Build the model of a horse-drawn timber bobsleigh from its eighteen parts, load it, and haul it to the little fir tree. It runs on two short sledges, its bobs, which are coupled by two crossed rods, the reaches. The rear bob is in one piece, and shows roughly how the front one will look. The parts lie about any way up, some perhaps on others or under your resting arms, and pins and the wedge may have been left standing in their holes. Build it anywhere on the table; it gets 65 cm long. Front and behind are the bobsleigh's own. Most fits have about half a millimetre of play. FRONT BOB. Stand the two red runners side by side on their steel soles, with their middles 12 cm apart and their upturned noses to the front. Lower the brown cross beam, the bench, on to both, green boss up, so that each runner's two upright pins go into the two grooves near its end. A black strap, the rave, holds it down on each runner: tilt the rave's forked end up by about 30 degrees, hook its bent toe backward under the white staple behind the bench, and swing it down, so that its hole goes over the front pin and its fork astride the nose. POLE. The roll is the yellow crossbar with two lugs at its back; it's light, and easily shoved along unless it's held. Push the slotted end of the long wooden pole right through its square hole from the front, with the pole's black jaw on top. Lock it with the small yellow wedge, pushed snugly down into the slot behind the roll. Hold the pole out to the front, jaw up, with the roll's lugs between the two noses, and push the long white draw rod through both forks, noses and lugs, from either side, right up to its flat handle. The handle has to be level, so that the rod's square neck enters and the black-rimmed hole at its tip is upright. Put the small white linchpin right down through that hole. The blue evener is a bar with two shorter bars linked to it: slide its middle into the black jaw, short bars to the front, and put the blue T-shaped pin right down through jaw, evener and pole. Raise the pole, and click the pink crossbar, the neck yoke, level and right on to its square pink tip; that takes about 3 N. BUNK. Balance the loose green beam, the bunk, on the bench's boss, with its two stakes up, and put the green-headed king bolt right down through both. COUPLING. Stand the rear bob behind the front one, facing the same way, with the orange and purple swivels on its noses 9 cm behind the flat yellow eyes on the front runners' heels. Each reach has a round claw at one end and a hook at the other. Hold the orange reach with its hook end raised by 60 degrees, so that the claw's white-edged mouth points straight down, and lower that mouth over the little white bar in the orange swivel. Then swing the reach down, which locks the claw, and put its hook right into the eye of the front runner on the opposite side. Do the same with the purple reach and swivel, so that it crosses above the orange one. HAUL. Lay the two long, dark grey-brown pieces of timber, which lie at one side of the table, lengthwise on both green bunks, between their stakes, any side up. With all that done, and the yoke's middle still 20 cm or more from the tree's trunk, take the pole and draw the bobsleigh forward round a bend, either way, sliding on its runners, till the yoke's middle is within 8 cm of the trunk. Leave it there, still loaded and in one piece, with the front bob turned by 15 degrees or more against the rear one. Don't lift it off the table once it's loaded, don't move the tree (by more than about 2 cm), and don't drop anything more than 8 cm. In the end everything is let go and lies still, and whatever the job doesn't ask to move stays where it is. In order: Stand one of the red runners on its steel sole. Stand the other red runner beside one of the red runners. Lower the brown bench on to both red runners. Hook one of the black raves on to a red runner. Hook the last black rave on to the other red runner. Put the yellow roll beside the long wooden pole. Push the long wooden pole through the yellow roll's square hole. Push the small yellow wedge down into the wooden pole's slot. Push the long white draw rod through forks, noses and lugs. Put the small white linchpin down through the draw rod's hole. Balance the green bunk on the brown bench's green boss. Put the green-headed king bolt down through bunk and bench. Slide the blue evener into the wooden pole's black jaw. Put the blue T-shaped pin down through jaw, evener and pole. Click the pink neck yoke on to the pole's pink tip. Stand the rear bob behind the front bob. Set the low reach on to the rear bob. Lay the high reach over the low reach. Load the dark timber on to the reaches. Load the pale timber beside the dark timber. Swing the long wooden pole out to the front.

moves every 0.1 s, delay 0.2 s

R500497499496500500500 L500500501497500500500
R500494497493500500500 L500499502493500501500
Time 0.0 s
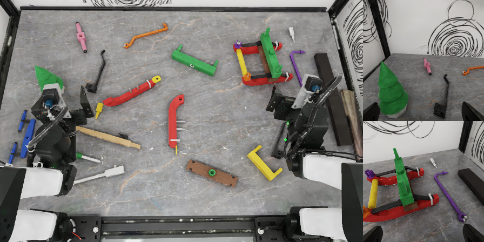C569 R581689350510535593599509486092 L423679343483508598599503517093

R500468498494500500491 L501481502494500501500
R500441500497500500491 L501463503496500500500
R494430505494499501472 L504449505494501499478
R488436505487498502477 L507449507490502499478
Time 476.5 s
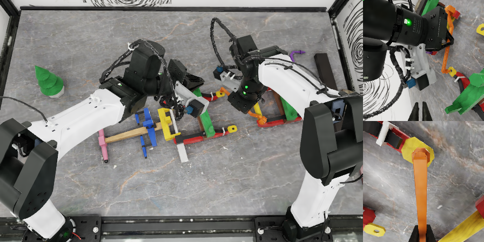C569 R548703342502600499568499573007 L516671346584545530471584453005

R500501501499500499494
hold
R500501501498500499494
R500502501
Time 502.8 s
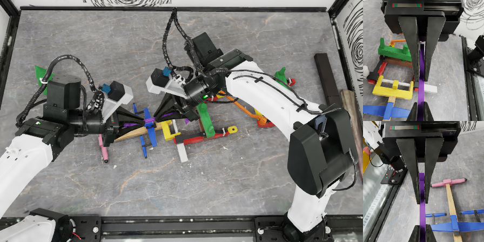C569 R487669319420546461474532591007 L479669316591537516528469409007

R500500500500500500494
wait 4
L500499501501500500514
L500499501501500500512
L500499501501500500509
hold
L499502498
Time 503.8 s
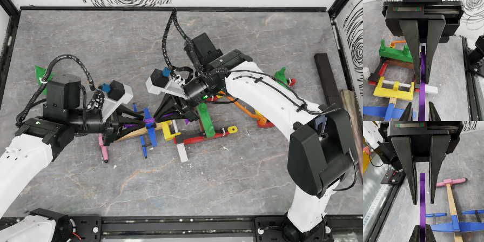C569 R487669318420546461474532591006 L479669317591537516528471409018

L499502498
L499502498
L499502498
L491500493498501501500
L483499488497503501500
L475493487497503500500
L474487485499504499500
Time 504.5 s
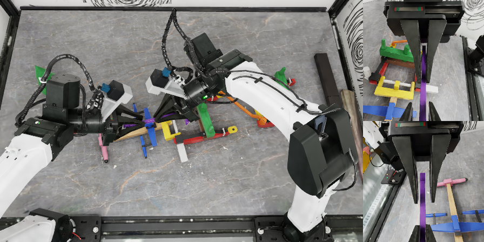C569 R487669318420546461474532591007 L478669317591538517529470409018

L474486485500504499500
L476486483500504498500
L476486487498503498500
L476486491497501497500
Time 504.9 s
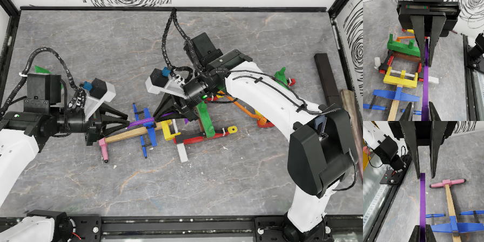C569 R487669319420546462474531591007 L469666316590539518531470410018

L494490513489501497500
L511496533481501496500
L534503551476501496500
L546509559473499497500
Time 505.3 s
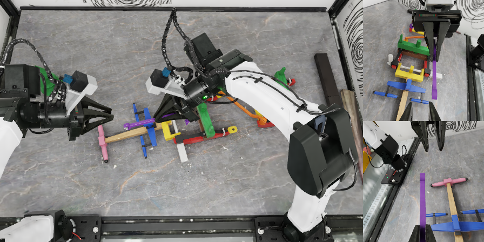C569 R487669318420546461474533591007 L461662320589541520533470411018

L556514559474496498500
L560517559475494499500
L564522552476493499500
L567524549477493499500
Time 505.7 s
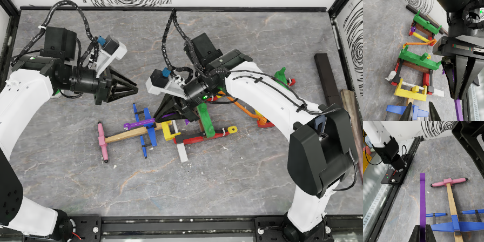C569 R487669318420546461474532591007 L477665339590542507530449420018

L562524538480493499500
L557523531483493499500
L543518521487494499500
L533514516490496499500
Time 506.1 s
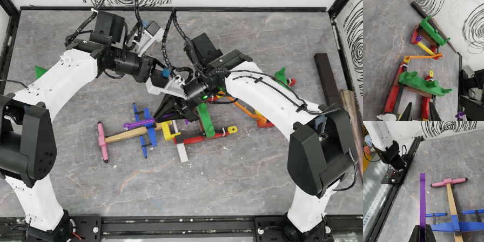C569 R487669318420546461474532591007 L498673353590543501533433433018

L519508510494497499500
L509504506496498499500
L504503503
L503503502
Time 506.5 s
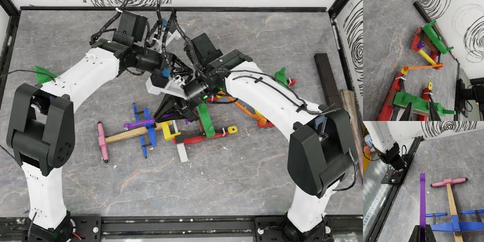C569 R487669318420546461474532591007 L508677357591542500534427441018

L502503502
L502503502
L502504502
L501503501
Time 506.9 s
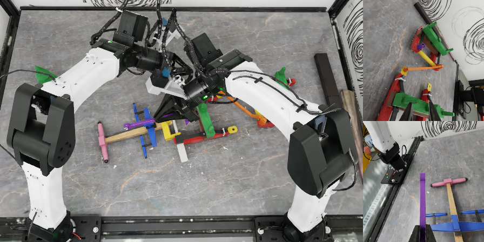C569 R487669318420546461474532591007 L508677357591542500534426442018

L500502500
hold
R497492506499505495494
R495485512499511490494
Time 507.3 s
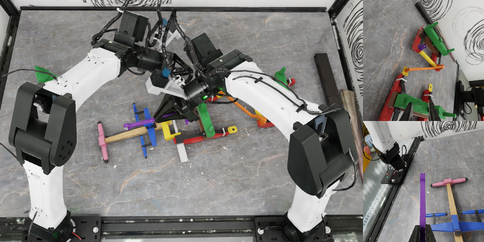C569 R487669318420546461474532591007 L508678358591542500535426443018

R508481524495521483494
R523483531491529476494
R544493533484535471494
R560503535479540468494
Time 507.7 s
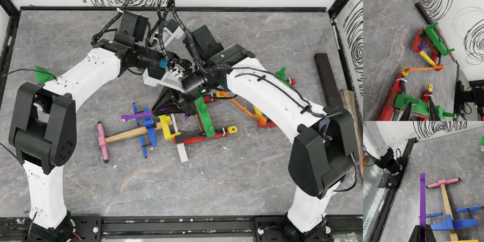C569 R486665322420551468485535592007 L508678358591542500535426443018

R570514528475540467494
R572520520474539467494
R571519509474536469494
R571516503474535470494
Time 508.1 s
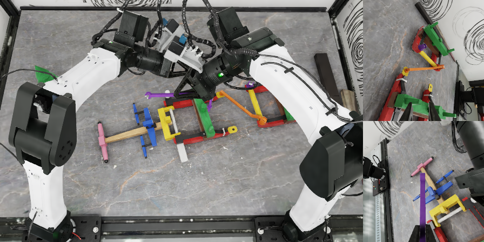C569 R502663332427566484527550582007 L508678358591542500535426443018

R573512498475536470494
R575510496475537469494
R575509493475539468494
R574508492475540467494
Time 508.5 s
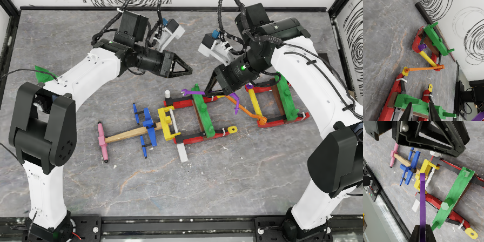C569 R521667336441580488565555552007 L508678358591542500535426443018

R570508496478543465494
R567508500480545463494
R552512515487545463494
R539516527492544463494
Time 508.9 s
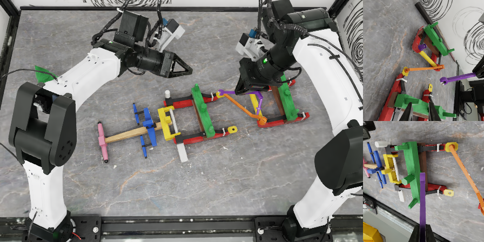C569 R540668337460591490591541511007 L508678358591542500535426443018

R525521535497539467494
R516523537501534471494
R513526522501524478494
R513530512500516484494
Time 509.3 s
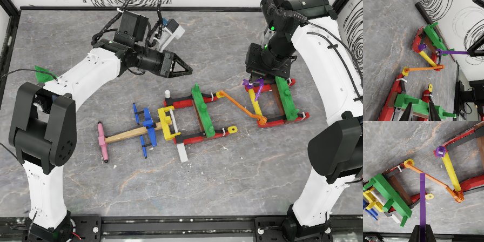C569 R548669346484599497595515473007 L508678358591542500535426443018

R515525504499510488494
R513520502499507490494
R511513503500504492494
R510510502500503492494
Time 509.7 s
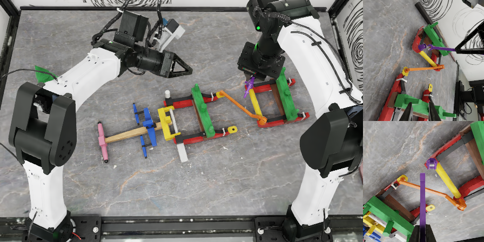C569 R548674349493600499591506460007 L508678358591542500535426443018

R510510500499502492494
R510510499498502492494
R509509499498502493494
R506507499498501495494
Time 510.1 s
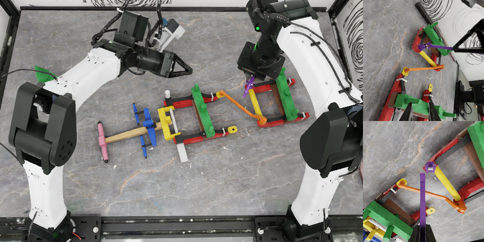C569 R549675350495600500590505458007 L508678358591542500535426443018

R504507499498500497494
R502505498
R501503498
hold
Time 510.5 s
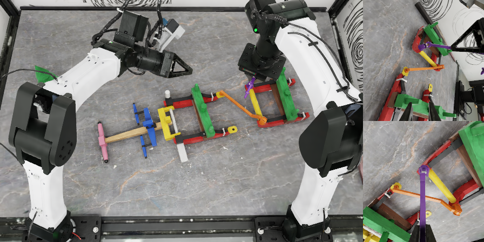C569 R551676350500600500590500456007 L508678358591542500535426443018

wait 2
R500500501
R501501502501501501494
R502501502
R502501502
R502499503
R501498503
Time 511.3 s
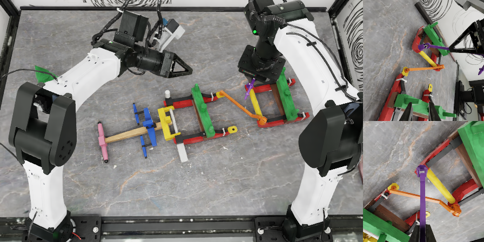C569 R551678350500600499590499456007 L508678358591542500534426442018

R501498502
R501498502
R500498502
R500497502
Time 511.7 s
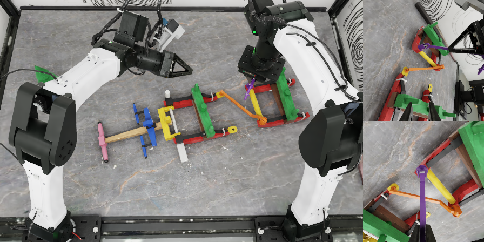C569 R551678350500600499590499456007 L508678358591542500534426442018

R500497502
R501497501
R501497500
R501497500
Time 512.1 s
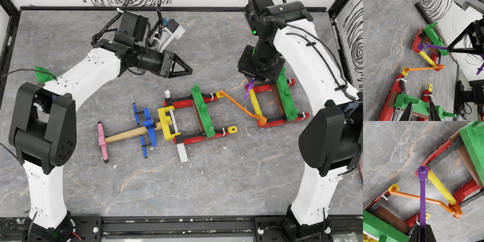C569 R551678350500600499590500456007 L508678358591542500534426442018

R500497500
R499497500
R499497499
R500497500
R500497500
R500497500
R500497500
R500498500
R500498500
R500498500
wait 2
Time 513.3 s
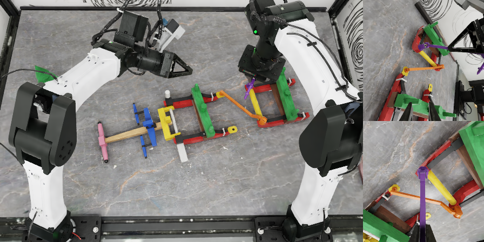C569 R551678350499600499590500456007 L508678357591542500534426443018

hold
hold
R500499500
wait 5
R500498500
hold
hold
hold
hold
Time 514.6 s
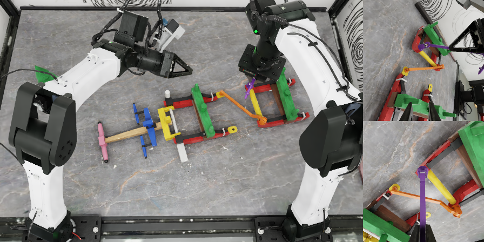C569 R551677350499600500590500456007 L508678357591542500534426443018

hold
R500500500501499500494
R500500501
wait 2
R500502501
R500502501
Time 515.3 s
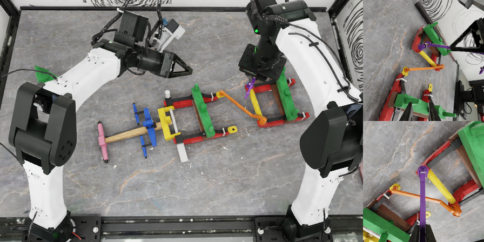C569 R551677350499600500590501456007 L508678357591542500534426443018

R501502500
R501502499
R501502499
R501502499
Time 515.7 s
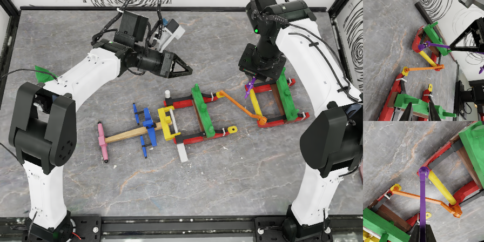C569 R551677350499600501590501457007 L508678357591542500534426443018

hold
hold
hold
hold
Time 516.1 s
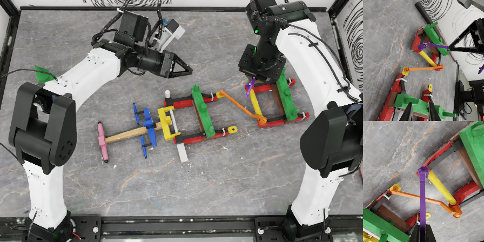C569 R551677350499600501590501457007 L508678357591542500534426443018

hold
R500501500
R500503500
R500504500
R500504500
R500504501
R500504501
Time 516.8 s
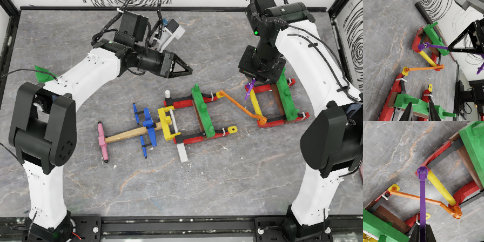C569 R551678350499600500590501457007 L508678357591542500534426443018

R499504502
R499505502
R499506501
R499507501
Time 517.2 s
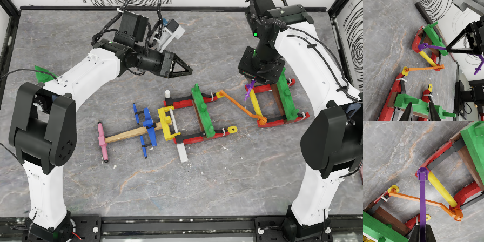C569 R551680350499600500590501457007 L508678357591542500534426443018

R500507500
R500506500
R500504500
hold
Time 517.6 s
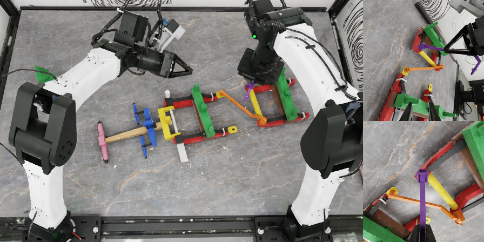C569 R551682350499600500590501457007 L508678357591542500534426443018

hold
hold
R498502501504501498494
R497502502508501496494
R496503501511501495494
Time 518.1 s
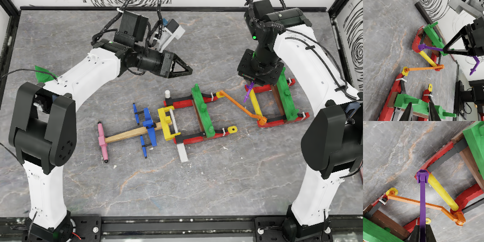C569 R551682350499600501590501457007 L508678357591542500534426443018

R497503501512501493494
R497503501512502493494
R497503501512502493494
R497504501513502493494
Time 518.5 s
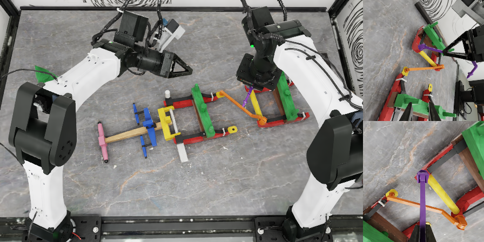C569 R551683349502599510591502458007 L508678357591542500534426443018

R497504501513502493494
R497504501513503493494
R497504502513503494494
R498504501513503493494
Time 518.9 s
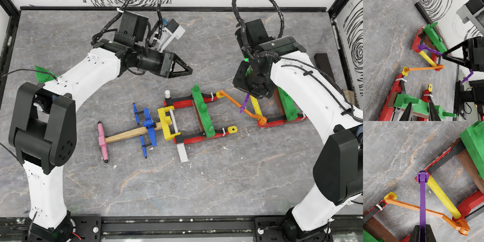C569 R550684347508597521591502459007 L508678357591542500534426443018

R498504502514502493494
R498504502514502493494
R498504503514502493494
R499504503514502494494
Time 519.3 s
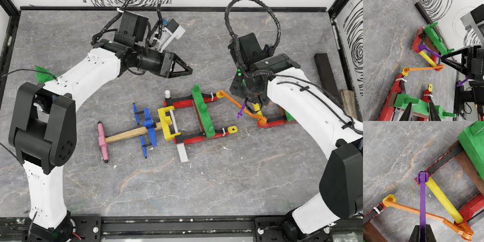C569 R549686345513594533591501459007 L508678357591542500534426443018

R499504504514502494494
R499504504515501494494
R499504505515501494494
R499504505516502494494
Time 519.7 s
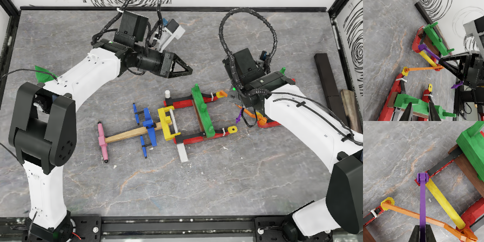C569 R549688344517588544592501460007 L508678357591542500534426443018

R499504506516502494494
R499504506516502493494
R500504507516501494494
R500504507516501494494
